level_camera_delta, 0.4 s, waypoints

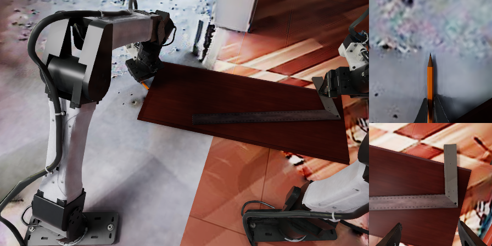R 397 486 411, -1 91 42, 100 1 1, 70. L -137 602 558, -29 93 21, 79 11 61, 7. Camera 617, 1 84 54, 100 -1 0

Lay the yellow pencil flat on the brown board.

R500500500500500500501 L560469476508500493493
